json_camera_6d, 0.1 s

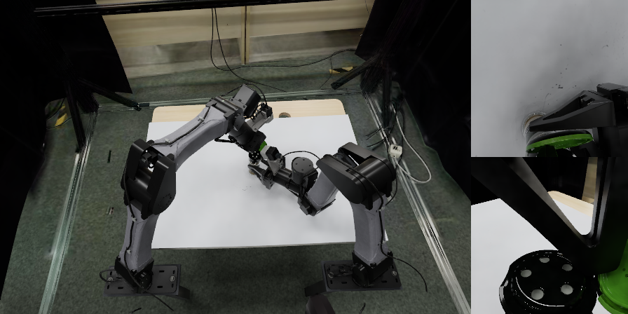R 65 18 895, -79 -40 46, 59 -70 40, 42. L 68 -31 854, 45 36 82, 69 45 -57, 0. Camera 840, -2 -51 -86
{"right": {"position": [0.065, 0.018, 0.895], "rotation": [-0.162, -0.593, -0.789, 0.591, -0.698, 0.404], "gripper": 0.042}, "left": {"position": [0.068, -0.031, 0.854], "rotation": [0.573, -0.818, 0.043, 0.686, 0.451, -0.571], "gripper": 0.000}}

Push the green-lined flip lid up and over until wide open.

{"right": {"position": [0.065, 0.021, 0.897], "rotation": [-0.175, -0.605, -0.777, 0.585, -0.698, 0.412], "gripper": 0.000}, "left": {"position": [0.078, -0.041, 0.858], "rotation": [0.567, -0.824, 0.013, 0.680, 0.459, -0.572], "gripper": 0.000}}
